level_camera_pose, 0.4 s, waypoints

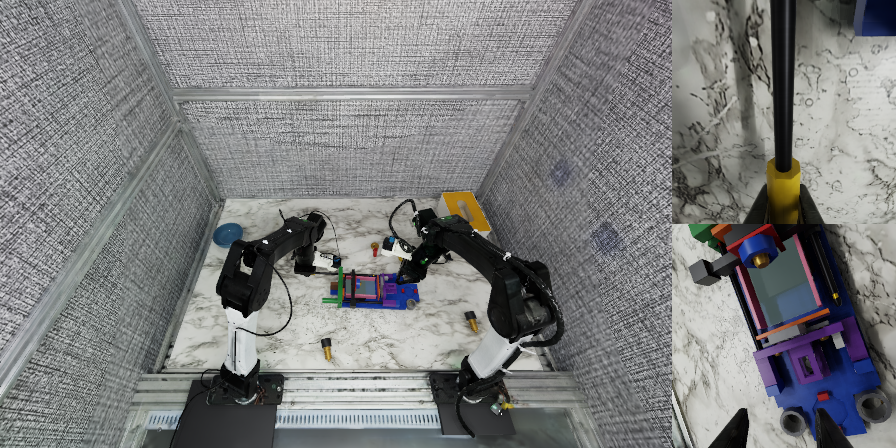R 194 771 425, -46 88 -11, 37 30 88, 41. L -108 853 490, -4 100 1, -4 1 -100, 16. Camera 897, -1 77 64, 100 1 0
R548693356454588489537530588041 L473713373496600501496501400016

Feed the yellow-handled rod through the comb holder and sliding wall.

R555702361425566503501496600042 L473713373496600501496501400000
